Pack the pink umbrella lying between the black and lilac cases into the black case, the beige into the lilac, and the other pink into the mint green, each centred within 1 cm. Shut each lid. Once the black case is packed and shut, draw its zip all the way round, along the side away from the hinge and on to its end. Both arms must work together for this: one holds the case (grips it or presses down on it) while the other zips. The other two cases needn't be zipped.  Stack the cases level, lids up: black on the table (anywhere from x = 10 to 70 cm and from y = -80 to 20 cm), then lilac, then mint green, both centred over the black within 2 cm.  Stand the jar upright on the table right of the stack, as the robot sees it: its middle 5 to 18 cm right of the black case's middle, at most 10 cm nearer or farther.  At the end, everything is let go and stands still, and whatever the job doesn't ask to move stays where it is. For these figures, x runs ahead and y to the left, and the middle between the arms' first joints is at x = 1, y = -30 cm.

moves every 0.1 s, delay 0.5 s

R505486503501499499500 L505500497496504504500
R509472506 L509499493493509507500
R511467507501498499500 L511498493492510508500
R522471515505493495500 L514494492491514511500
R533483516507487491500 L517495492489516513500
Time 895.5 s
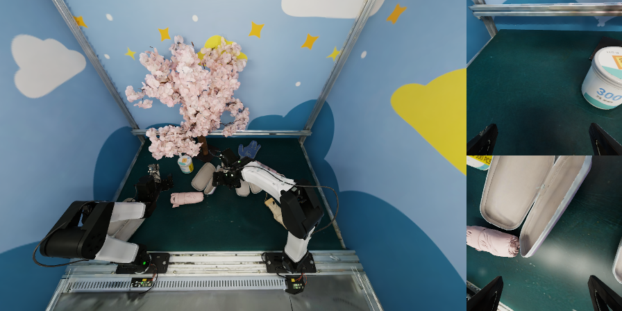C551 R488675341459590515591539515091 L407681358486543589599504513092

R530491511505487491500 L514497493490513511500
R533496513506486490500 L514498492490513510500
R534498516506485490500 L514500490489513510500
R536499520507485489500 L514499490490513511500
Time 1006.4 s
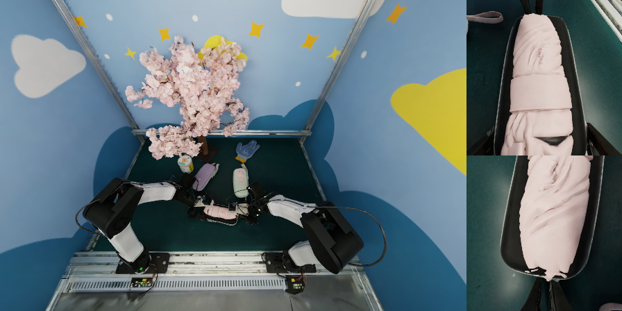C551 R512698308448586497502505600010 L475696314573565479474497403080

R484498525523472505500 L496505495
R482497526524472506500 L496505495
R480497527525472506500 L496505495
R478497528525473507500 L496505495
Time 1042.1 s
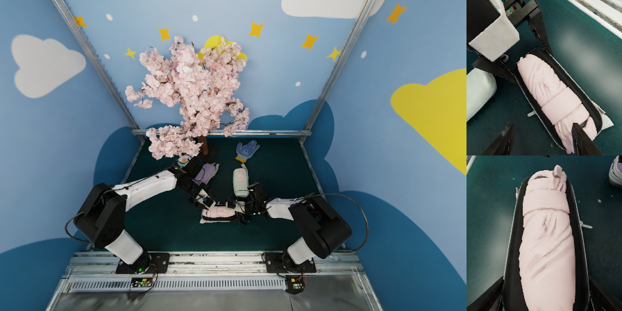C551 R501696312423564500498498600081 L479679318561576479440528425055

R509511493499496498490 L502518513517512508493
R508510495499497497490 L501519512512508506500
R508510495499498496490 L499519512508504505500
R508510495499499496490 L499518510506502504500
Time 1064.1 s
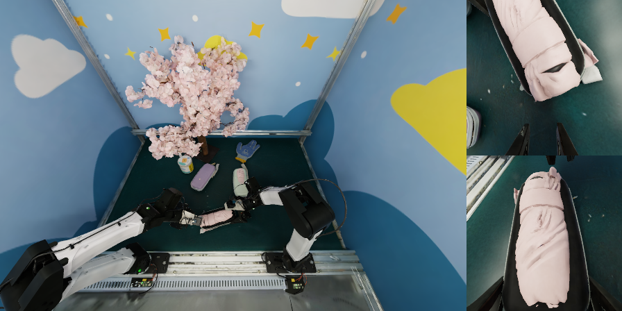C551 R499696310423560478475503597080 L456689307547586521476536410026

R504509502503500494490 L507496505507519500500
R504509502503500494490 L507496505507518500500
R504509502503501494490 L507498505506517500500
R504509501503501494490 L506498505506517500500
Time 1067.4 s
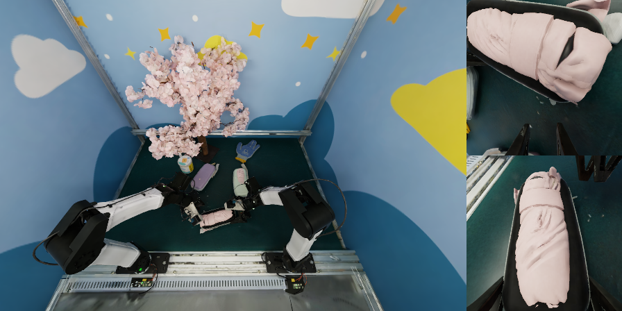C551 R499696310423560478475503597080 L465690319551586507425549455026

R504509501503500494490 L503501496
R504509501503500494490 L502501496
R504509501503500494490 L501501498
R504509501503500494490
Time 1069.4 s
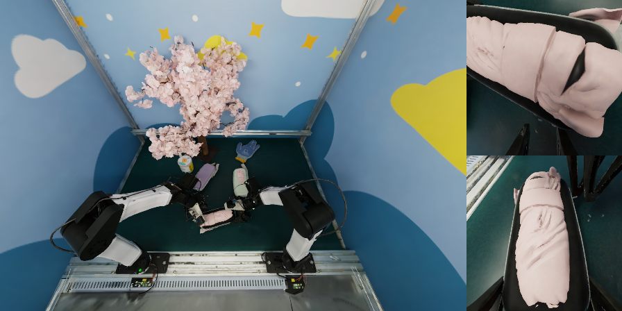C551 R499696310423560478475503597080 L469694317548587500422543454026

R504509501503500494490 L502501503
R504509501503500494490 L501500502
R504509501503500494490 L501500502
R504509501503500494490 L501500502
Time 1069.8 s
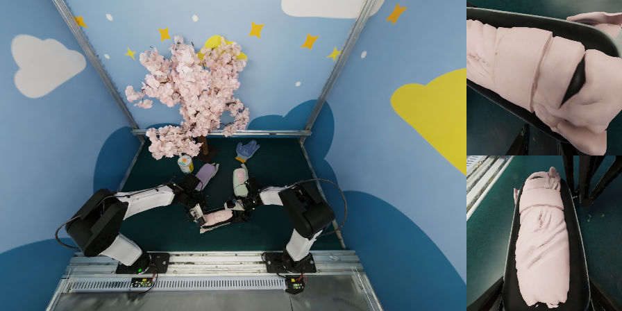C551 R499696310423560478475503597080 L470696316547588497421541454026

R504509501503500494490 L501500502
R504509501503500494490 L501500502
R504509501503500494490 L501500502
R504509501503500494490
R504509501503500494490
R504509501503500494490 L499500501500500500495
R504509501503500494490 L499500501500500500495
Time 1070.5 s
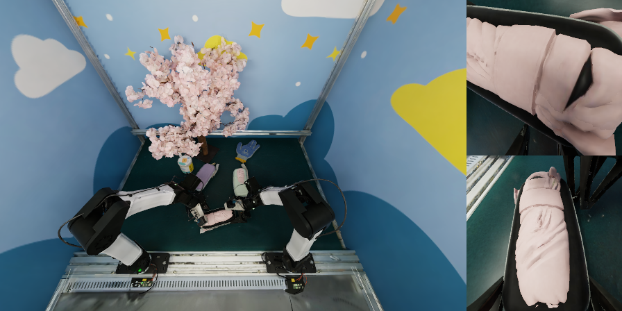C551 R499696310423560478475503597080 L470697317547588497421541455026

R504509501503500494490 L499500501500500500495
R504509501503500494490 L499500501500500500495
R504509501503500494490 L499500500500500500495
R504509501503500494490 L499500500500500500495
R504509501503500494490 L499500500500500500495
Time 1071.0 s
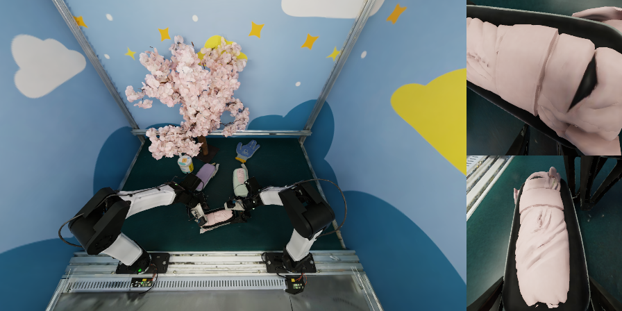C551 R499696310423560478475503597080 L470697317547588498421541455025

R504509501503500494490 L499500500500500500495
R504509501503500494490 L500500500500501500495
R504509501503500494490 L500500499500501500495
R504509501503500494490 L500500499500501500495
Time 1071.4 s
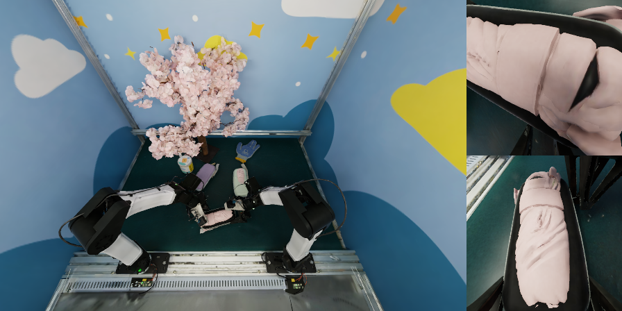C551 R499696310423560478475503597080 L470697317547588498421541455020

R504509501503500494490 L500500500500500500495
R504509501503500494490 L500499500500500500495
R504509501503500494490 L501499500500500500495
R504509501503500494490 L501499501500500500495
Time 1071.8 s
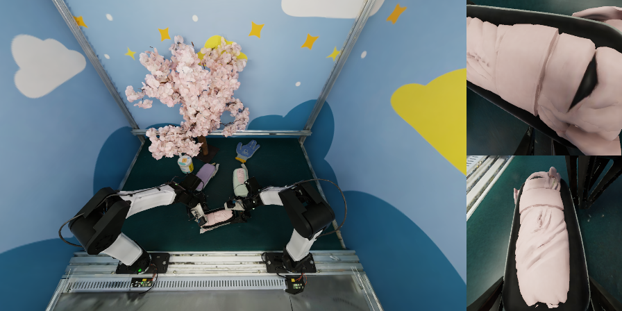C551 R499696310423560478475503597080 L470697317547588497421541455015

R504509501503500494490 L500499501500500500495
R504509501503500494490 L500499501500500500495
R504509501503500494490 L501499500500500500509
R504509501503500494490 L501499500
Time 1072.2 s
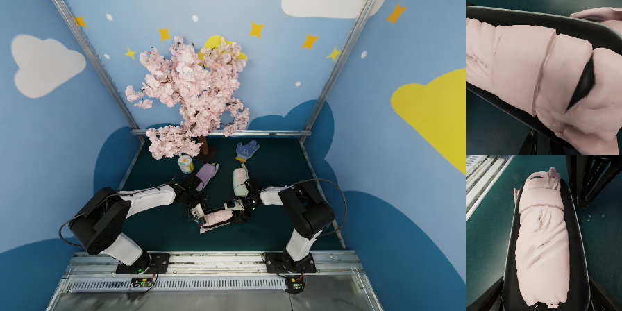C551 R499696310423560478475503597080 L470697317547588497420541455010

R504509501503500494490
R504509501503500494490
R504509501503500494490
R504509501503500494490
R504509501503500494490
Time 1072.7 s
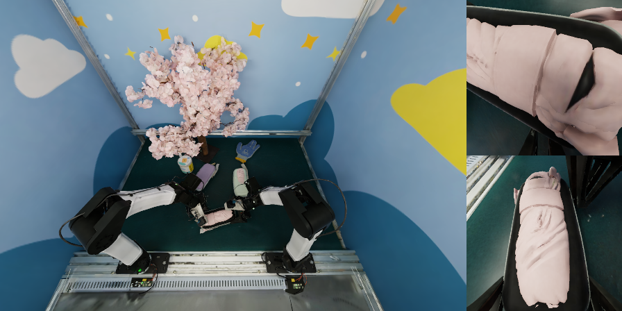C551 R499696310423560478475503597080 L470697317547588497420541455010

R504509501503500494490
R504509501503500494490 L495500498501499499500
R505509501503500494490 L489500496503497498500
R504509501503500494490 L485500492503496498500
R504509501503500494490 L481500488502495498500
R505510500502501494490 L483501487496490499500
R506510499501501494490 L485501486491484500500
R507510499501501494490 L488502485487480500500
R507510499501501494490 L488502484485477500500
R507510499501501494490 L490502483485475500500
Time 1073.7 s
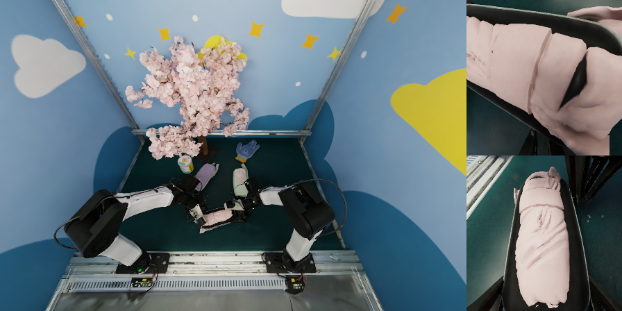C551 R498696310423560479474501597080 L469696316548588501422543454010

R507510499501501494490 L491502482485474501500
R507510499501501494490 L493502482485473501500
R507510499500501494490 L494502483486472502500
R507510499500501494490 L495502483487472502500
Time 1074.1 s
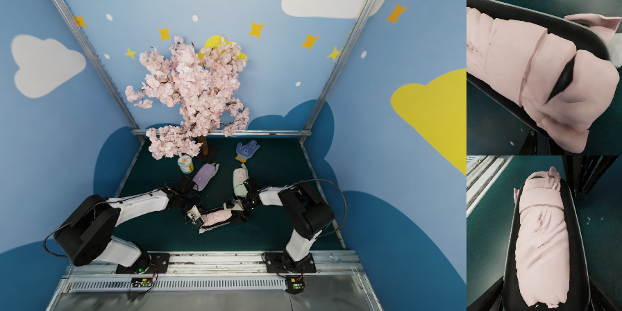C551 R498696311423560479474500597080 L465696315548588503429541443010

R507510499500501494490 L496502483488473501500
R507510499500501494490 L498502483488473500500
R507510499500501494490 L500502483488473500500
R507510499500501494490 L501502482489472500500
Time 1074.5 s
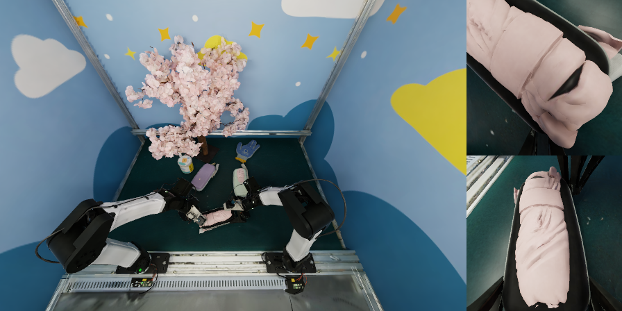C551 R498696311423560479474500597080 L463696313546589505444533424010

R507510499500501494490 L503502482490472499500
R507510499500501494490 L505502481491473499500
R507509499501501494490 L506501481493474498500
R507510499501501494490 L508501482495476498500
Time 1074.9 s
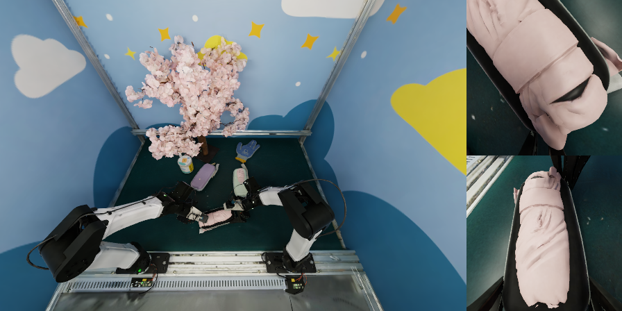C551 R498696311423560479474500597080 L461697310540591508465523409010

R507510499501501494490 L509501479496478497500
R507510499500501494490 L510501478496480496500
R507510499500501494490 L511501479497481496500
R506510499500502494490 L511501480495484494500
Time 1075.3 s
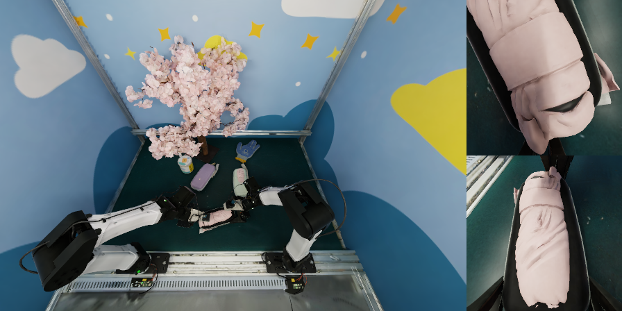C551 R498696311423560479474501597080 L460697306534593511488516402010

R506510499500502494490 L511501484495487493500
R506510499500502494490 L510500488495489492500
R506510499500501494490 L510500490496491492500
R506510499501501494490 L509499492496491492500
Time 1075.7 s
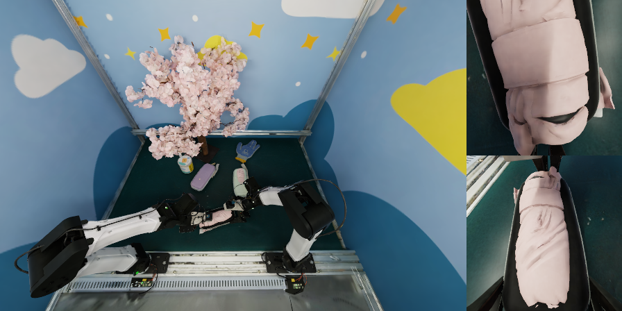C551 R498696310423560479473500596080 L460697302527594518510516402010

R506509499501501494490 L509499493496490492500
R506509499501501494490 L510499493495487491500
R506509499501501494490 L510499493495484491500
R506509499501501494490 L511499492494481491500
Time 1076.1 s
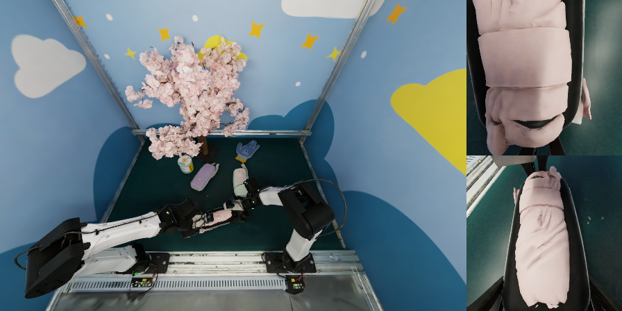C551 R498696310423560479474501597080 L461697298526595518523512403010

R506509499501501495490 L511499493493478490500
R506509499501500495490 L512499493492476490500
R506509499502500495490 L513499493491475490500
R506509499501501494490 L514499492491475490500
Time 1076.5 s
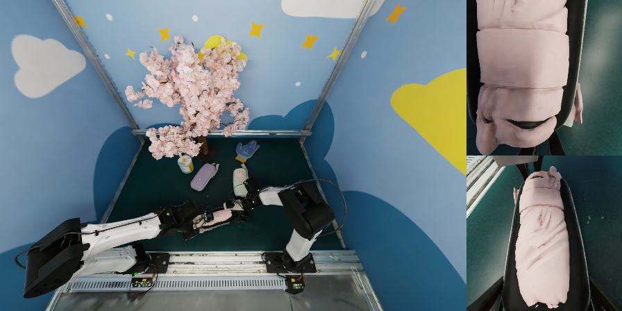C551 R498696310423560479474501597080 L462698296527595516533507406010

R506510499501501494490 L514499493491475490500
R506510499501501494490 L514499494490474490500
R506510499501501495490 L514499495490473491500
R506509499501501495490 L515499495492479492500
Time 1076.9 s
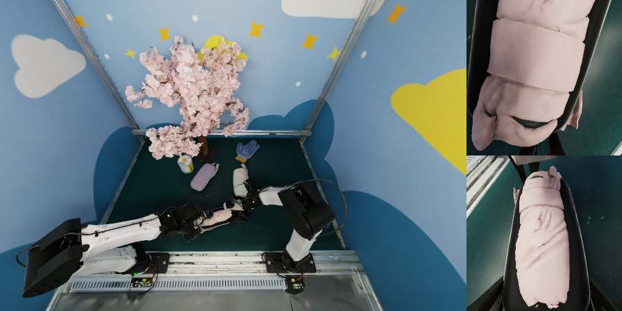C551 R498696310423560479474501597080 L463698294527595516552499415010

R506509499501500495490 L516499496494485494500
R506509499501500495490 L517499496496490495500
R506509499501500495490 L517499496497493495500
R506509499501500495490 L515499497498496495500
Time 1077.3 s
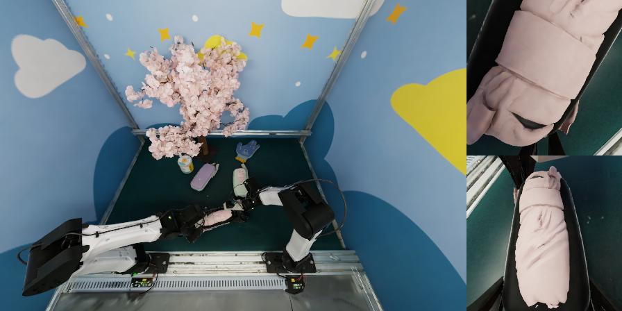C551 R498696310423560479475501597080 L465698292528595514571489430010

R506509499501501495490 L514499498499499494500
R506509499501501495490 L513498498499500494500
R506509499501501495490 L513499498500501494500
R506509499501500495490 L513499498500501494500
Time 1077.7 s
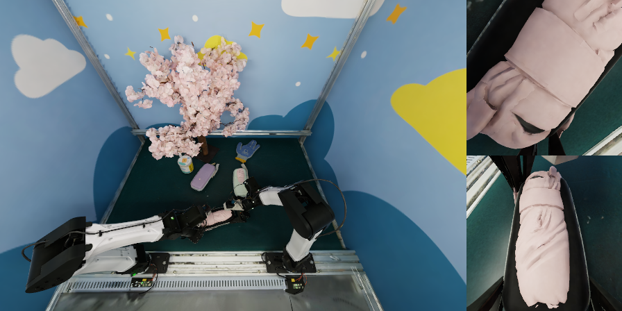C551 R498696310423560479475501597080 L467698291527595513581484444010

R506509499501500495490 L513498498500501494500
R506509499501501495490 L513498498500501494500
R506509499501501495490 L513499498500501494500
R504504500501501497490 L507498502502504494514
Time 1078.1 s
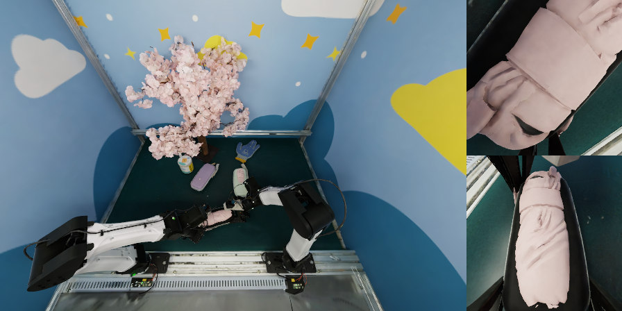C551 R498696310423560479474501597080 L467698291526596513583484446010

R501499500500500499490 L501498505504508495511
L497489504507506490506
L493481503510503486500
R502500500501500499514 L488473509513498483500
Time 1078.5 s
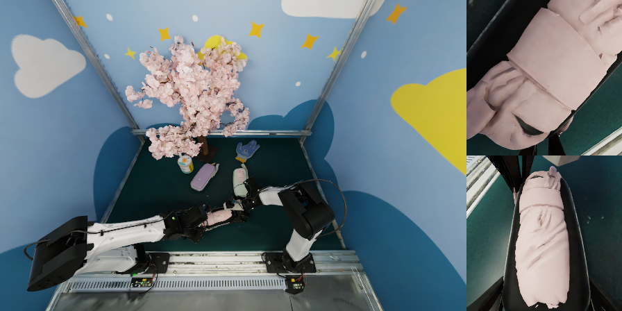C551 R498696310423560479474501597080 L467698291526596513583484447010

R502500500501500499511 L486472514514495483500
R501500500501500499510 L481482527513493490516
R497494495498499504500 L477492536511492496516
R495491493497498506500 L475498542510492500510
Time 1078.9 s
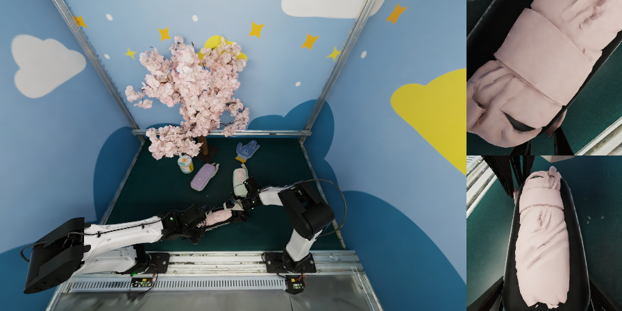C551 R498696311423560479474501597080 L467696290533594513579480443020

R495491493497498506500 L481501530508496501500
R499486494497498506500 L483500529509498501514
R503481496497498505500 L483498533510497500514
R507478498498498505500 L479496541511495500508
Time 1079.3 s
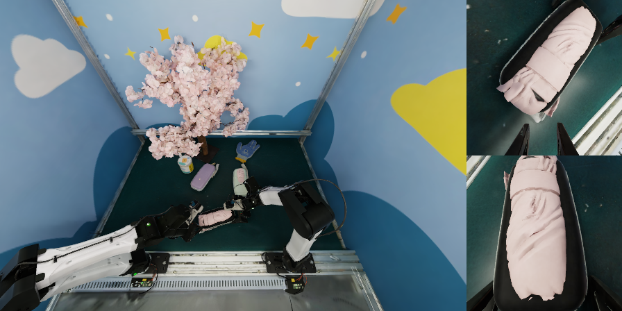C551 R500698312427566483477500597090 L464686295549583526578471445030

R505479499499498504500 L485496531510497500500
R502475499500498504500 L486494532511497501515
R501471498500498504500 L486490537513496501515
R502466499500498504500 L480489546514493501508
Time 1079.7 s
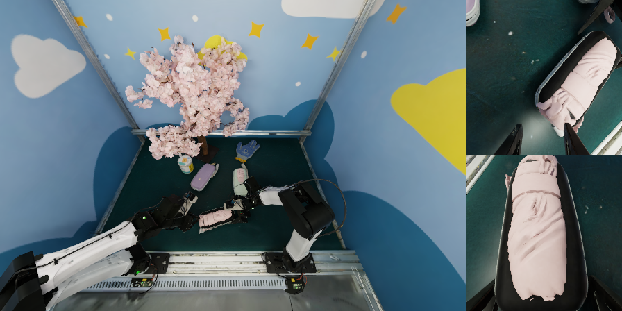C551 R500698312426565482477501597090 L459685305547581534582473449044

R501471500500498504500 L486488537513495501500
R503473500499499503500 L486486539514495501514
R505474498497500501500 L485485541514494502514
R508470500497501501500 L479485549515492502508
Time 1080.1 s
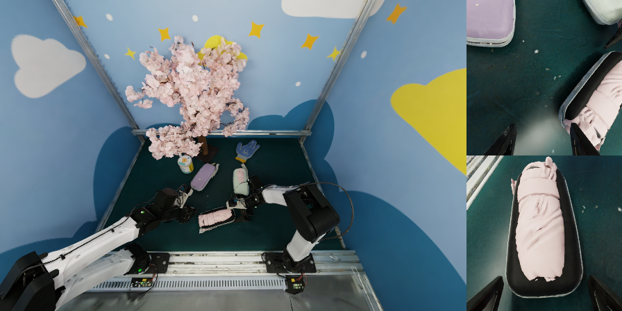C551 R502694312426564481477501597090 L454685315545579541585476453057

R505474500 L484486539513494502500
R507479500498504498500 L483485539514493503513
R510484500496507495500 L482484541515492503513
R513484503496511493500 L476484549515490504507
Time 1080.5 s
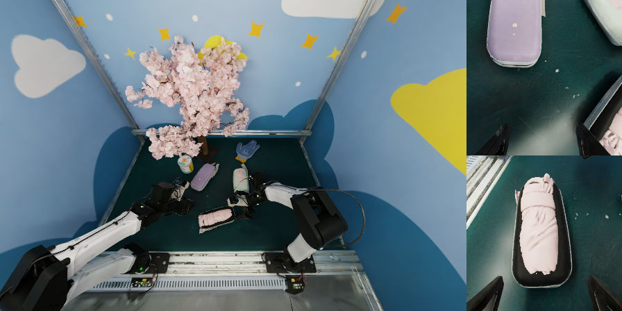C551 R503688313425564482477500597090 L449684325542576550588479457069

R511487505497509494500 L480486539513492504500
R513489506496510493500 L479484540514491505505
R516491508495512491500 L478483542514491506505
R519490509495514490500 L472484549515488507500
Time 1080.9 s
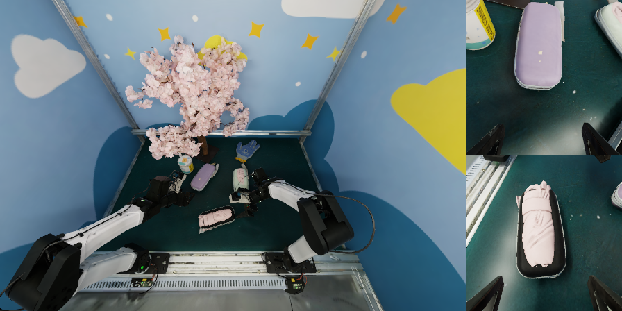C551 R506682314426565483479502598090 L446682335539572558591482461080

R515490507497511492500 L476485539513490506500
R515490507497511492500 L475484538513490506500
R517490508497512492500 L474483540513489507500
R521489510496514491500 L470483548514487507500
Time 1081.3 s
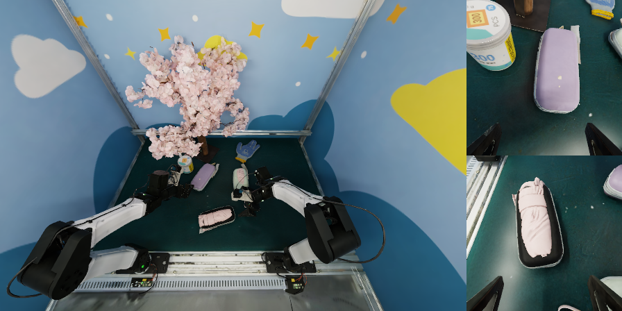C551 R509680315428569488489506599090 L442680345534568565593486466085

R516489508498510493500 L475485537512489507500
R518489508497513492500 L480487523510492505500
R521488509496517490500 L485489512507495505500
R527486512496522488500 L487491508506496504500
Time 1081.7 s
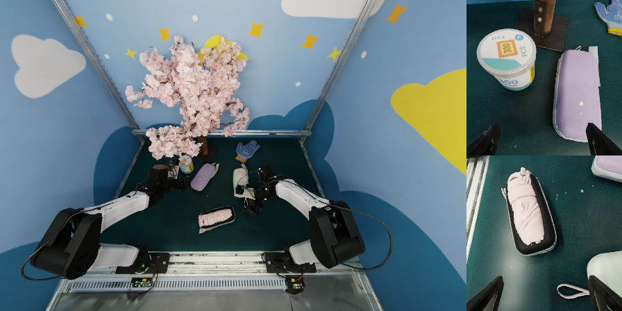C551 R514679318433574493501510599090 L437678356527563573596491472086

R529485514496524487500 L487493507505496504500
R531486514496524486500 L487493507505496504500
R531487513495525486500 L489495505504496503500
R532487512495525486500 L493497503502497502500
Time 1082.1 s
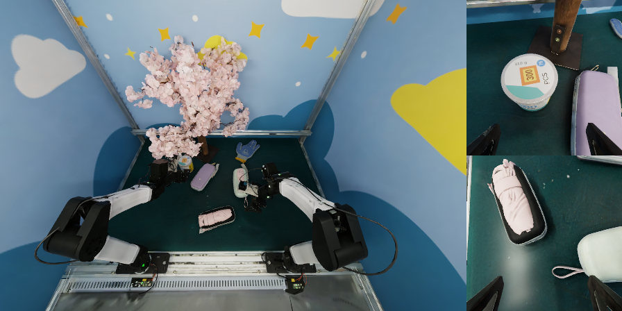C551 R520677320439579498514513598090 L434676365520559578597495478086

R532487512496526486500 L497499501
R533486513497526487500
R534485513498526488500
R526487510499519491500
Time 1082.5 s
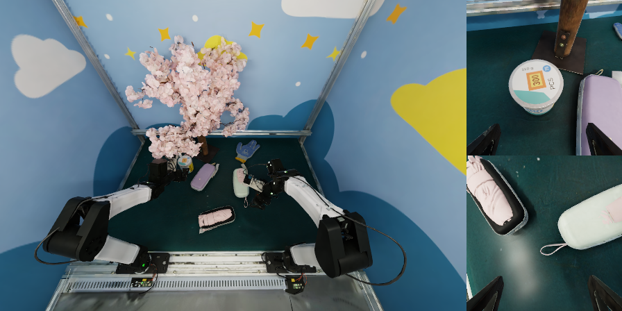C551 R528674325449586507537514592090 L432675367517557581598498480086

R524488509500518492500
R521489508500517492500
R521488509501517492500
R516488508501512494500
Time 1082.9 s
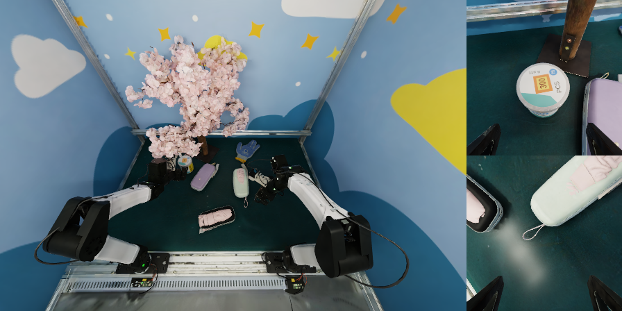C551 R537672329463592513559512580090 L430674367515556582598500482086

R514489507501511495500
R513490506501510495500
R512492506501510495500
R512492506501509495500
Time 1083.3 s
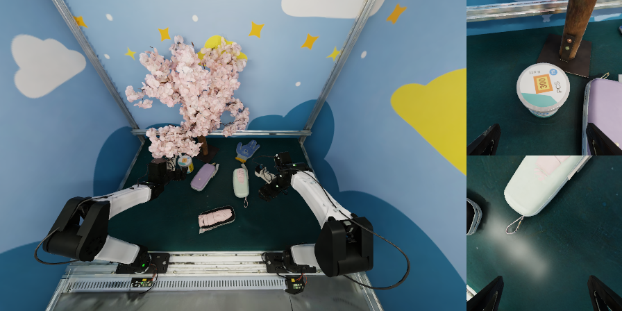C551 R543671331474595517573508568090 L430674367515556582598500482086

R512492507501509496500
R513491507501509496500
R510493507501508496500
R507494505500506497500
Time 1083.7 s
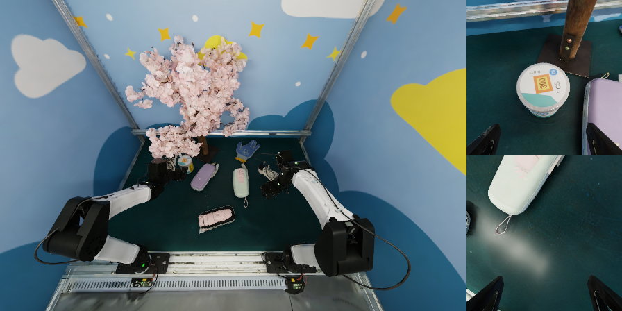C551 R547669332480596519580505560090 L430674367515556582598500482086

R505496504500504498500
R503496503
R503496503
R503496503
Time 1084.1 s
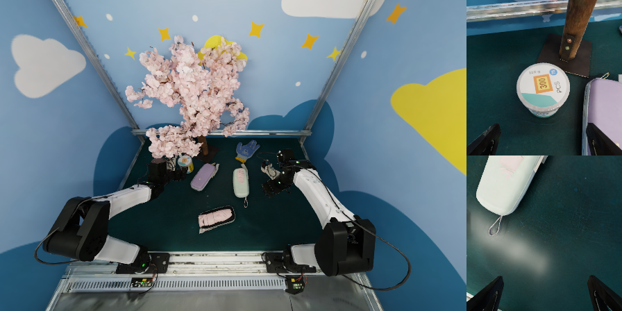C551 R550668333485597520584502554090 L430674367515556582598500482086

R502496503
R501498502
R501499501
hold
